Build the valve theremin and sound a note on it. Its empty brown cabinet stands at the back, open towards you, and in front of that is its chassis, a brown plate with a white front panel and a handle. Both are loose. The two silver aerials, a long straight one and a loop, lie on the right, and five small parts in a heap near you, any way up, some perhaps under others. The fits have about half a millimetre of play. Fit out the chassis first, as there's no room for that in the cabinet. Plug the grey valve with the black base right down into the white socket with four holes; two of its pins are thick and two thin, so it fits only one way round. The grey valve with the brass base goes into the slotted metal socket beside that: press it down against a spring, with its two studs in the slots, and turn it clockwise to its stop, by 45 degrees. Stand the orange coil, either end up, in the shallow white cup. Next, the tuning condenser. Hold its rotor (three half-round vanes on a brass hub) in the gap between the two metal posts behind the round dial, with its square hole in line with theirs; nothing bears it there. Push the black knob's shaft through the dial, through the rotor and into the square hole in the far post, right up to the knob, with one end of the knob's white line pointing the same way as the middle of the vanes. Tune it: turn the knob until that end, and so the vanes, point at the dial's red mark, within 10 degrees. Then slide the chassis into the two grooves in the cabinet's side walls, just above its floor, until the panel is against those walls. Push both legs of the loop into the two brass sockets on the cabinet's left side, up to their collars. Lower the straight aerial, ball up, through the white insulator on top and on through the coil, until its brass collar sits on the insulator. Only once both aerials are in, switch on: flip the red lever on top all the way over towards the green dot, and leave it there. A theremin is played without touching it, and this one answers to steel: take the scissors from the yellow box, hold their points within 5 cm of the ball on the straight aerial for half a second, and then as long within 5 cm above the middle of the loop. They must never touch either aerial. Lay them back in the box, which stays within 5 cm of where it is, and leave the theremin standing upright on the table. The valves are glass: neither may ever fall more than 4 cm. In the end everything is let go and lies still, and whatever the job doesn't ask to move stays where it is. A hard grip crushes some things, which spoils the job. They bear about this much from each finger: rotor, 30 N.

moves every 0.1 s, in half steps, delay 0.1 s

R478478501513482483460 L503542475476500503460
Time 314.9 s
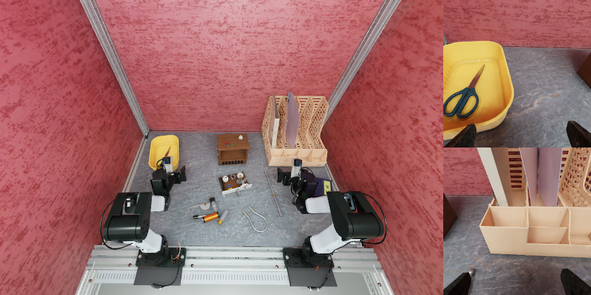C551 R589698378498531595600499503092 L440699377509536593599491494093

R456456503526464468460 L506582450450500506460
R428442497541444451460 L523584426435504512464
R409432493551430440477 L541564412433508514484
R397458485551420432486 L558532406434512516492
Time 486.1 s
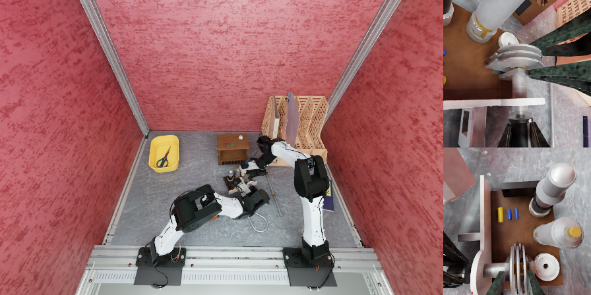C551 R537709375446583486471497596022 L542716355527557578568432526019

L490504510495496503490
L490504510495496503490
L490504510495494503490
L492504510494494501490
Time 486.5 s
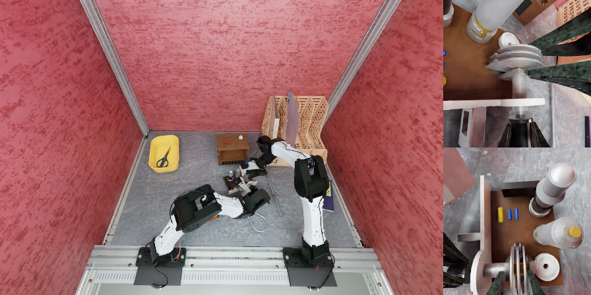C551 R537709375446583486471497596022 L542716355526558577569433527019

L492504510494494501490
L492502510496494501490
L494502509496494499490
L494502509498494498490
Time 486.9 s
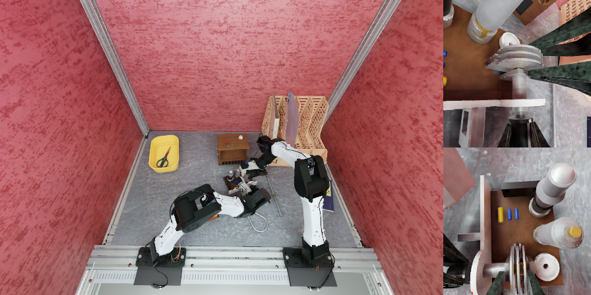C551 R537709375446583486471497596022 L542716355525559576570434528019

L496500509498494498490
L496500509500494498490
L495502507
L495502507
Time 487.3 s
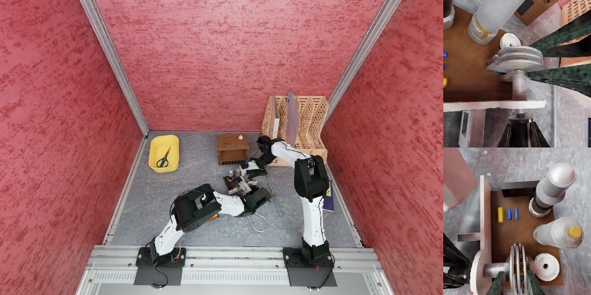C551 R537709375446583486471497596022 L542716356524560576570435529019

L495502507
L495502507
L495502507
L495502507
L495500507
L495502507
L497500507
L495502507
L495502507
L495500507
L495502507500496498490
L495502505500498500490
L495504505500498502490
L495506503499500506490
L493506504500500508490
L493508504498500511490
L493508506498500511490
L492506510498500511490
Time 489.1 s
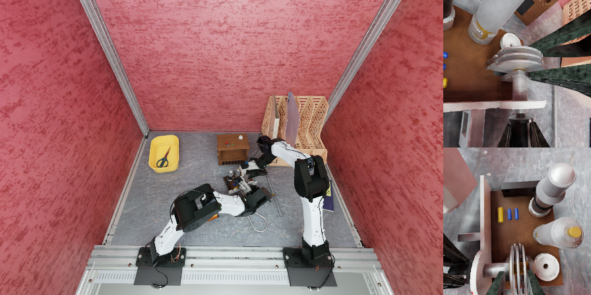C551 R537709375446583486471497596022 L542716356524561575571436529019

L492504512498500509490
L495504513499500506490
L495502515
L495502515
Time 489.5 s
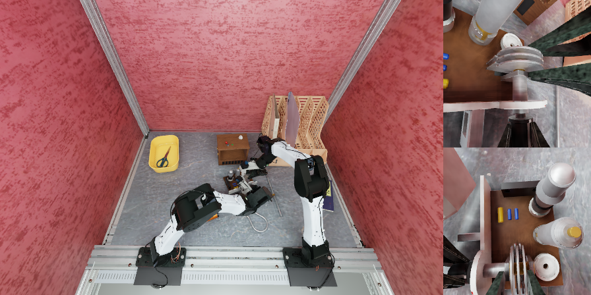C551 R537709375446583486471497596022 L541716356522563575573439530019

L495502515
L495502515
L495502515
L495502515
L495502515
L495502515
L495502515
L495500515
L495502515
L495502515
L495502515
L495500515
L495502515
L493502516502496502490
L493502514
R498504500 L488504513501496504490
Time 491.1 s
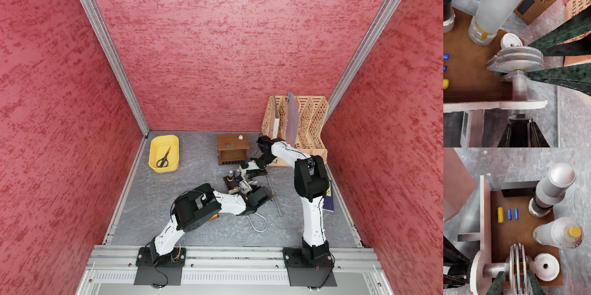C551 R537709375446583486471497596022 L541716356522563574574439530019

L484504512501496506490
R498504500 L482506510500494508490
R500504500 L478506511499494513490
R500504500 L476506513499494515490
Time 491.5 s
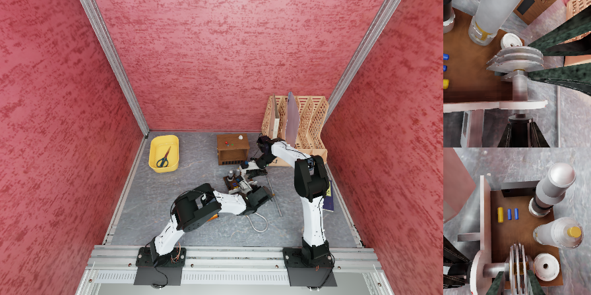C551 R537709375446583486471497596022 L541716356521564574574440530019

R498504500 L475506516499494516490
R498504500 L477504517499494516490
R498504500 L477504519499492515490
R498504500 L480502521500492512490
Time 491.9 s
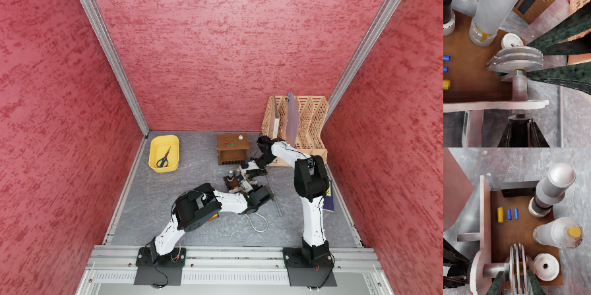C551 R537709375446583486471497596022 L541716356519566573577444531019

R498504500 L480502521502492510490
R498504500 L480502521502494508490
R498504500 L480502521503494505490
R498504500 L480502521503494505490
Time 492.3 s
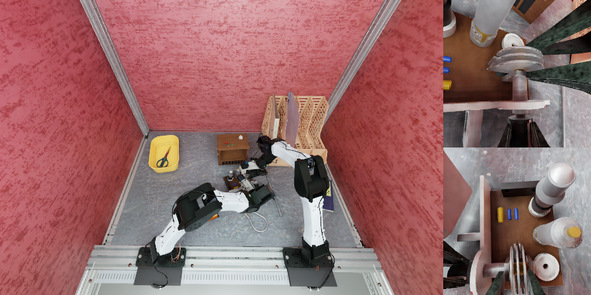C551 R537709375446583486471497596022 L541716356517567572578447532019

R498504500 L480502521503492505490
R498504500 L480502521503492505490
R498504500 L480502521503492505490
R498504500 L480502521505494505490
R498504500 L480502521505494505490
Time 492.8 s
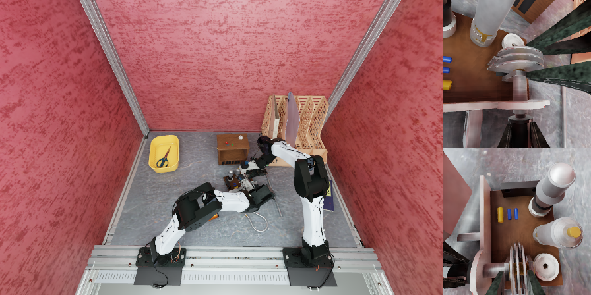C551 R537709375446583486471497596022 L541716356516568572579447532019

R498504500 L480502521505492505490
R498504500 L480502521505492503490
R498504500 L480502521505492503490
R500504500 L480502521505492503490
R498504500 L485502517504494501490
R498504500 L489500515504496499490
R501500494496500499500 L494500511
R504498489494498499500 L497500507504498497490
R508488482491498498500 L499500504
R511478475489496496500 L498500502
R521458471487494497500
R528438470485494495500
R536416484487498499500 L495502503
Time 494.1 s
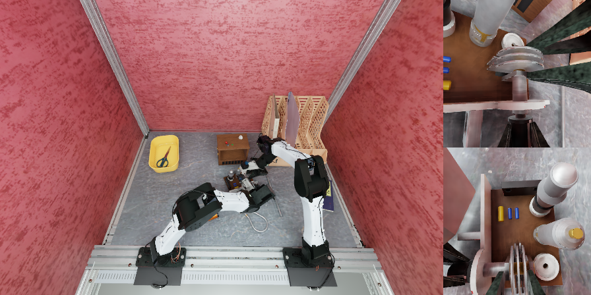C551 R538709375448584485469497595022 L542716356518567572578446532019

R537394500493502506500 L488502502
R527398513498504509500 L486502503
R517414521506504511500 L486502501
R497436527513502512500 L489502496501500506490
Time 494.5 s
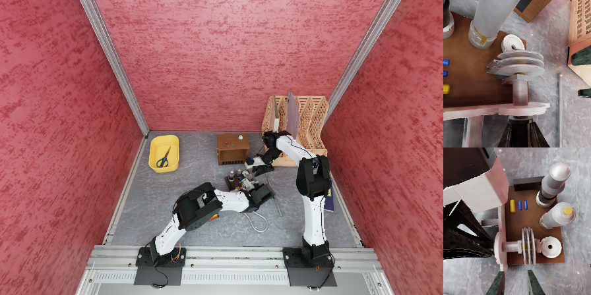C551 R545700374451585480470505595022 L542716357519567572577444532019

R489454525515500513500 L492502493499502506490
R485458528515500513500 L492504493499502506490
R484460532517500515500 L493504495498502509490
R483460534519502514500 L487506495496502511490
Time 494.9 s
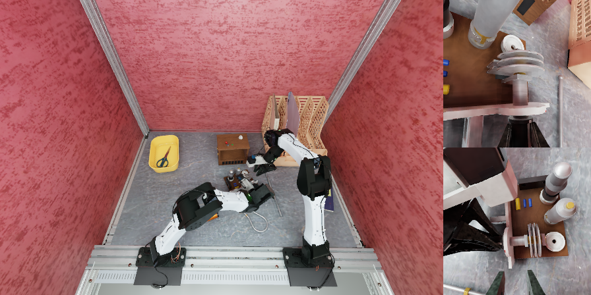C551 R546698373451585478470508595022 L542716357518566573576444532019

R483462536519502514500 L480510494495502515490
R484464532517502515500 L474514491491502524490
R485470526515502513500 L467520489488502531490
R487478515510500510500 L471518490485502536490
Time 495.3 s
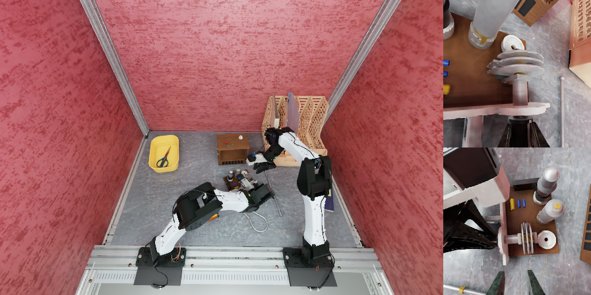C551 R545696376449584482470502595022 L541716357516567572577446533019

R491482508506500507500 L478516492485502536490
R495484503505500505500 L493510497488502529490
R496488501 L502506502491502524490
R500492498 L507504503493502518490
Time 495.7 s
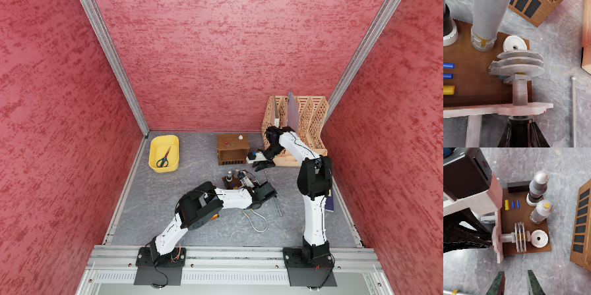C551 R544695377446583484470499595022 L540716357507572569583457536019

R502494498 L511502504496504511490
R501498496 L511502502497504505490
R503504495 L511502502
R503504495 L513500503
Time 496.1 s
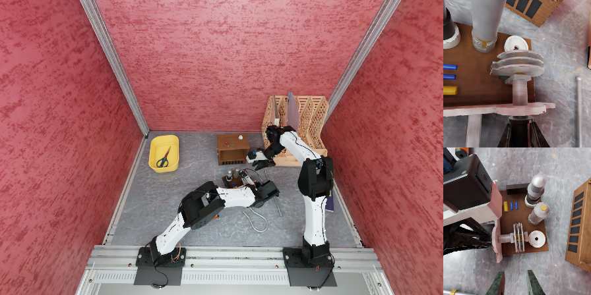C551 R544693378445583486470497595022 L540716357503573568585463537019

R503504495 L513502501
R501504496 L513502503
R501504496 L513502501
R502502498 L511500502
L511502502
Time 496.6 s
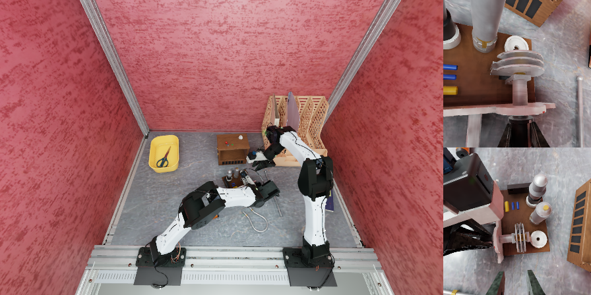C551 R544694377445583485470497595022 L540716357502574568586464537019

L511502502
L511502502
L510502500
L508502498
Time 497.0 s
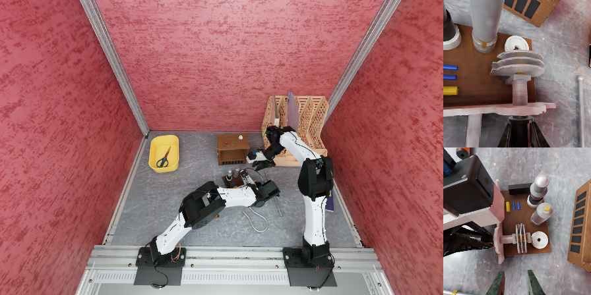C551 R544694377446583485470497595022 L540716357502573568587465536019

L508500498
L508500498
L508500498
L508500498
L508502498
L508500498
L505502497
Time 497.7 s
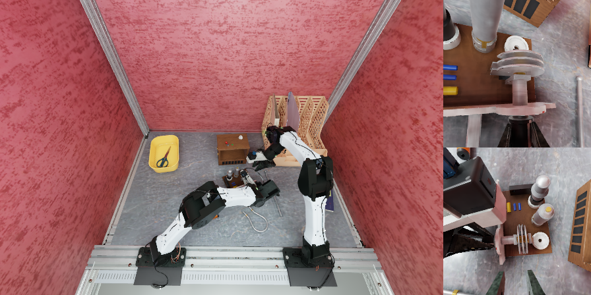C551 R544694377446583485470498595022 L540716358502573568586464536019

L505502497
L505502497
L504500497
L504500497
L504500497
L504500497
L504500497
L504500497
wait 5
R498488498495512507509 L502500498500500500521
R497476495489526515509 L502500500500500500521
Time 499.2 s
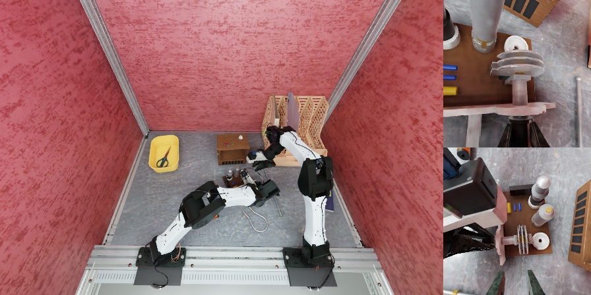C551 R544694377446583485470498595024 L540716358503574567586464536022

R510472490481546524505 L500500500500500500515
R519472486476560534500 L493482504504496501500
R531498492469572539500 L491474504507496503500
R533522501464578542500 L489476506507496503500
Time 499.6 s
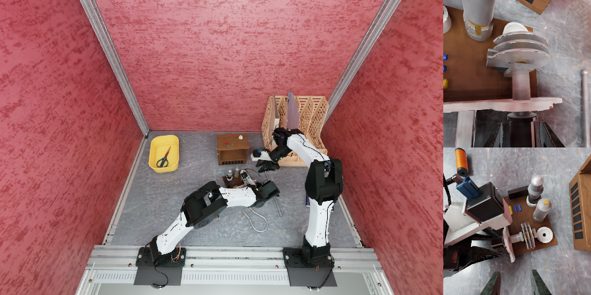C551 R549691374437577490492505599030 L541719357505576565586464535039

R530556508460578541500 L479474496504496507500
R527576513457574540500 L469474486500496512500
R520582516462562532500 L479460466493510516500
R514580519467550527500 L489444445488524519500
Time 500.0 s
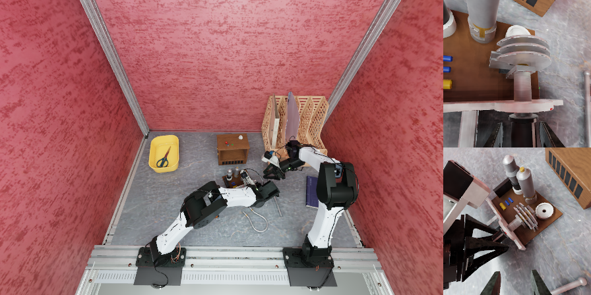C551 R558702371426567502529530591030 L540718357503576565587466536039

R504566522476534523500 L485440428477548525506
R499564513477522519500 L478444415465570530506
R493548506482512514500 L445462411453584538500
R492532500490506512500 L416486411444592546500
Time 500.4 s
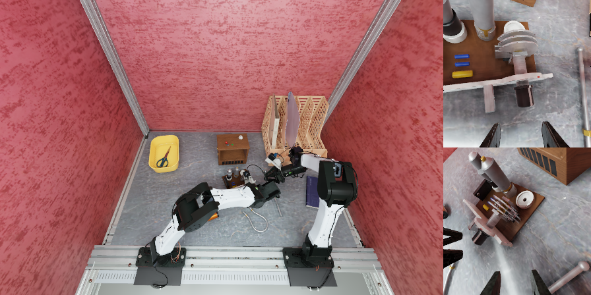C551 R562710373422563508542542581030 L537710348506583556596480519044

R491520496494504509500 L398502415439596551500
R491520494494502509500 L388508421438598554500
R492520491494502509500 L390504423437600552500
R492518491494500509500 L393496420435602550500
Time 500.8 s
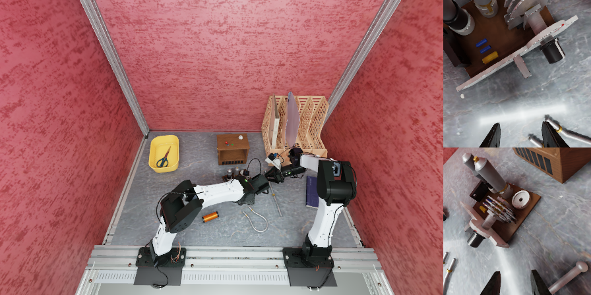C551 R561711374422562509543543580030 L522707340502596529598504479044

R492518491493500508500 L398490423436600548500
R495514495495500505500 L406480430436598544500
R497506496 L414484440439594541500
L417494444440590543500
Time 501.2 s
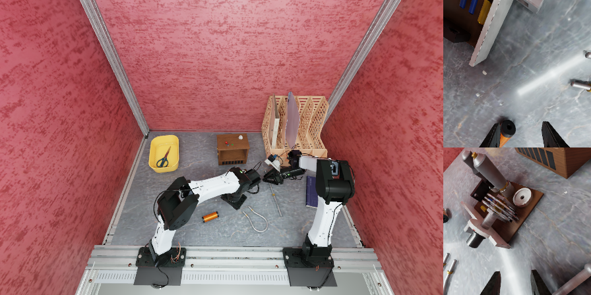C551 R561714373420559507542547578030 L509704334487599505576513436044

L426508448443578540500
L436514450449564537500
L453510461461544527500
L467506468472530520500
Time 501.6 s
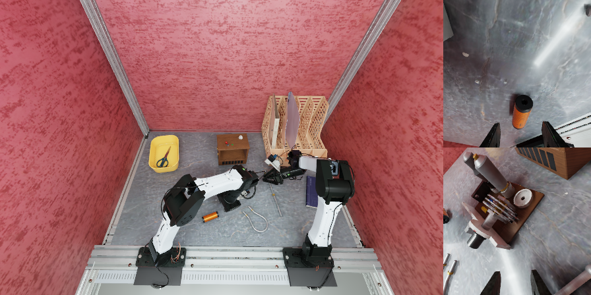C551 R560714373419559507541547578030 L501705331468594491546507411044

L479500478480518512500
L486500482488510509500
L489500488489504506500
L489500488491502506500
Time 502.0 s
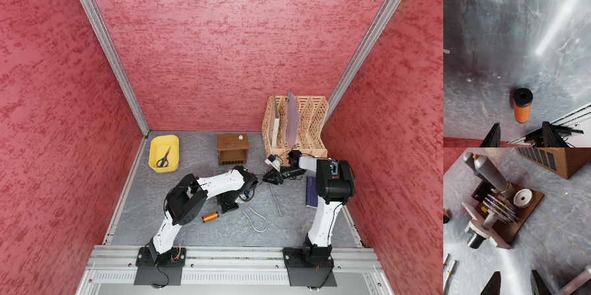C551 R560714373419559507541547578030 L499705329463592488537503407044

L489500488491500506500
L491500488491500506500
L491500488493500506500
L496500491495500503500
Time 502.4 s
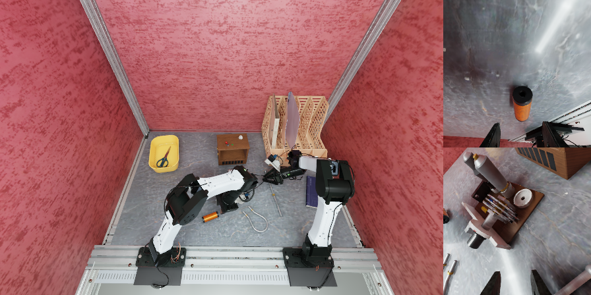C551 R560714373419559507541547578030 L498705329461591487536502407044

L496500493
L499500496
hold
hold
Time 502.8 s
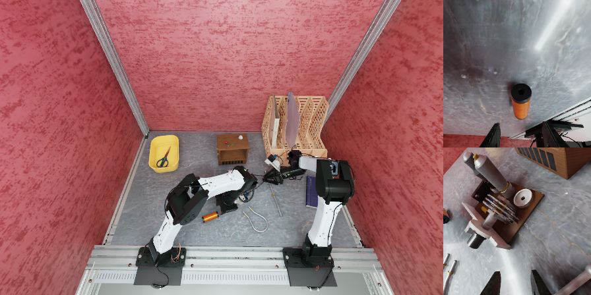C551 R560714373419559507541547578030 L497705328460590485536501407044

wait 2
L508514507503502495500
L513526514508502490500
L506542509507504492500
L494554499505504497500
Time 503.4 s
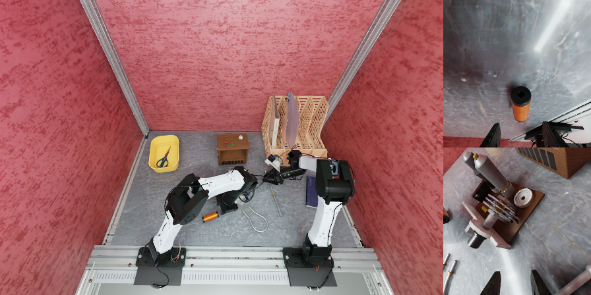C551 R560714372419559507541547578030 L498707328461591486536501407044

L482554493502504500500
L478552492502502500500
L483540495502502500500
L485532499
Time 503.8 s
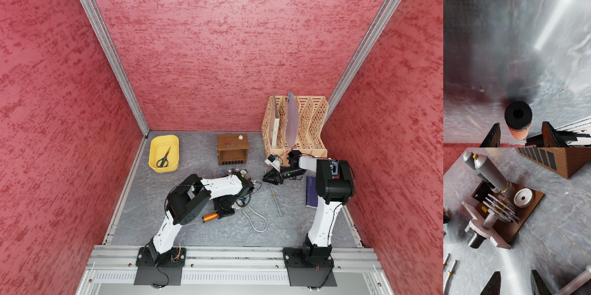C551 R560714372419559507541547578030 L494714326459590484535500406044

L493520504504502497500
L493516504
L497508505
L497506505
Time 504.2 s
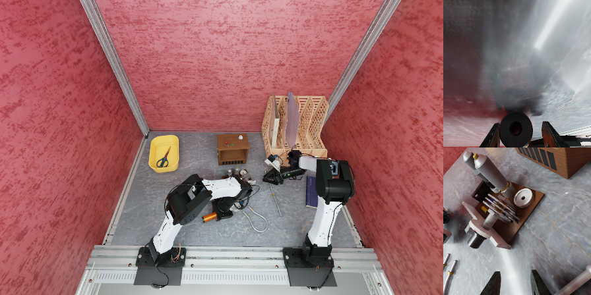C551 R560714372419559507541547578030 L493717325459590484534499406044

L497504507504500499494
L497502507504500499494
L497502507504500499488
L497502507504500499488
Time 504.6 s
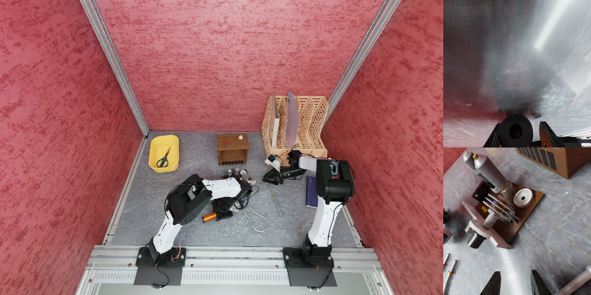C551 R560714372419559507541547578030 L493718325459590484534499406037

L497500505504500499488
L499498504504500499488
L499498504504500499488
L499498504502500500494
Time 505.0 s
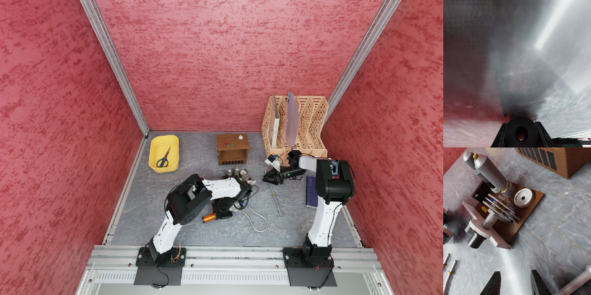C551 R560714372419559507541547578030 L492718325459590485534500406028

L501498504502500500494
L503498504502500498494
L503498504502500498504
hold
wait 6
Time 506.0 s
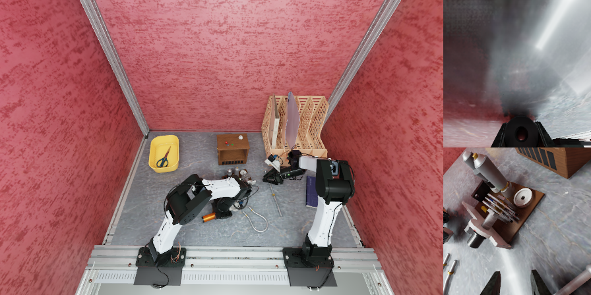C551 R560714372419559507541547578030 L492718326459590486534501406028

hold
L492488491497500505500
L483478485494500509500
L490458490495504505500
L495438495496510503500
L530416508506518489500
L564402521515526476500
L598394531531520465500
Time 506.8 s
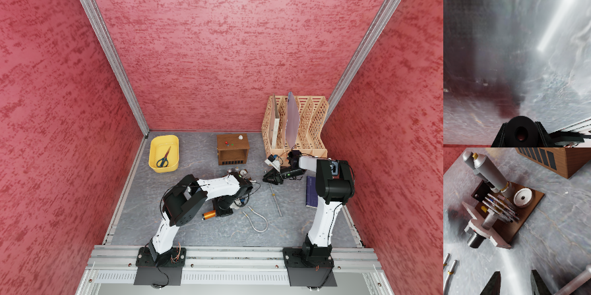C551 R560714372419559507541547578030 L495711328463592490530502405028

L621392534544514458500
L631402542556488454500
L639410557562464446500
L639420567561440440500
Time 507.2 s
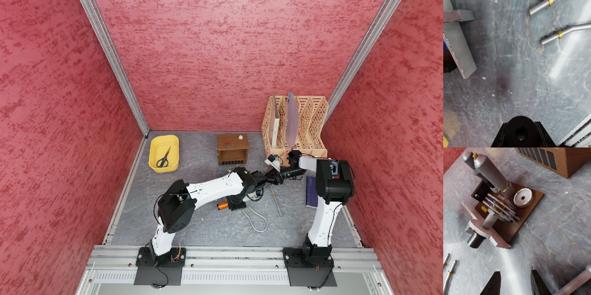C551 R560714372419559507541547578030 L513695333486598514527517405028

L640424575559426432500
L639420571554420423500
L641422567548416418500
L635422560539418412500
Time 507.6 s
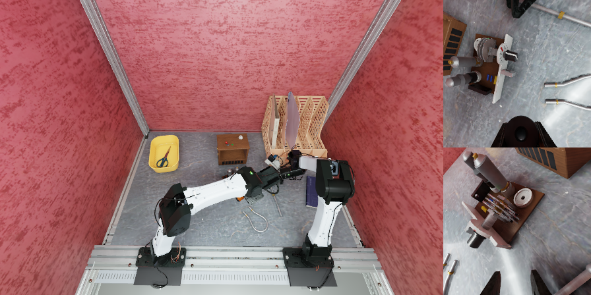C551 R560714372419559507541547578030 L531683340508591541561528426028

L632418554534420407500
L618412545532426408500
L611402540530432408500
L584424548531440424500
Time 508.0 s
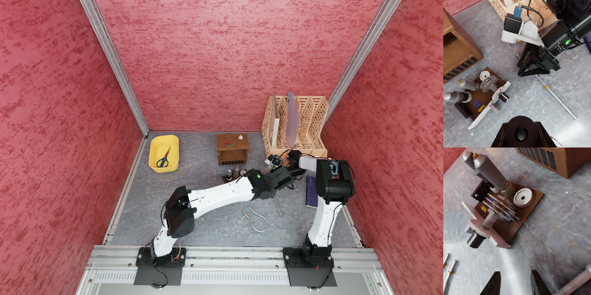C551 R560714372419559507541547578030 L547672345524576561590506457028

L557446560531444441500
L512496589530444465500
L482530610529444484500
L448556625530442498500
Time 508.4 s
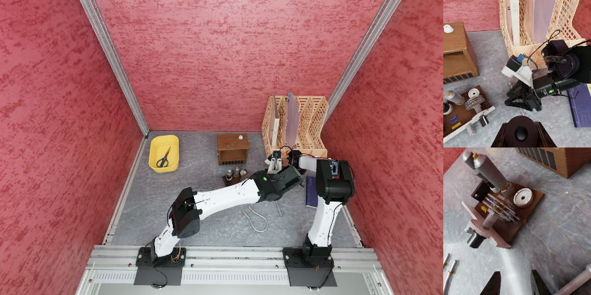C551 R560714372419559507541547578030 L554666352524560576597487479028

L426570634530440508500
L414584626527442513500
L415586614526446515500
L427588591521456512500
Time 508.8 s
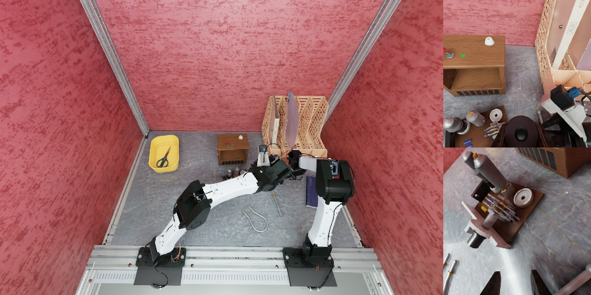C551 R560714372419559507541547578030 L542676371498551586600493506028

L438586576519464510500
L463582549513476505500
L482578530511484504500
L497572513509490502500
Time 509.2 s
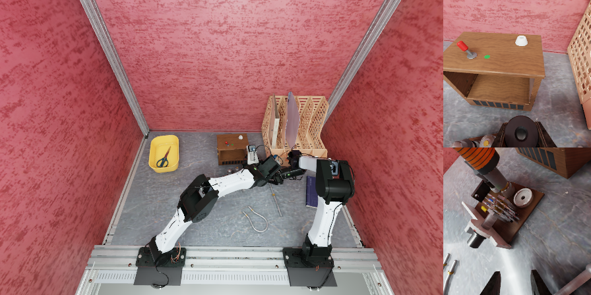C551 R560714372419559507541547578030 L531688382481546587598499522028

L502570508506494501500
L505568503504494501500
L504566499503496504500
L502556500503496504500
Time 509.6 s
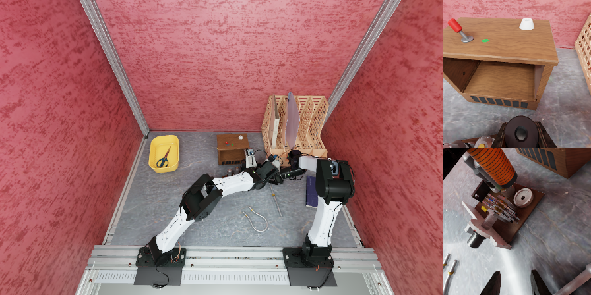C551 R560714372419559507541547578030 L531696383479545587597500524028

L500548498503496505500
L502538500505496503500
L504530501505496503500
L502528502505496503500
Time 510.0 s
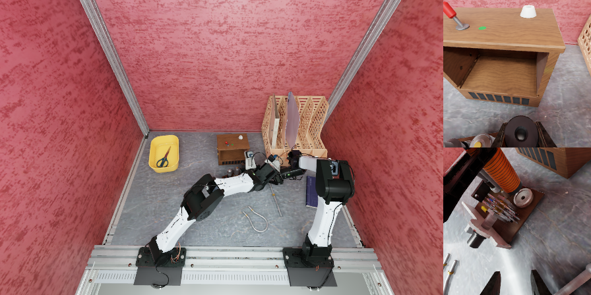C551 R560714372419559507541547578030 L530699383478545587597501524028

L502528500
L502528500
L502528500
L502526500
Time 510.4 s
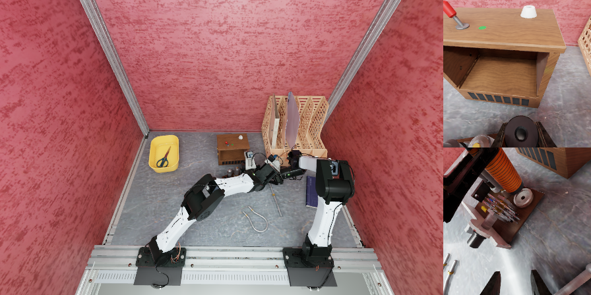C551 R560714372419559507541547578030 L530700383478544587597501525028

L500516500
hold
L502492500
L502494500
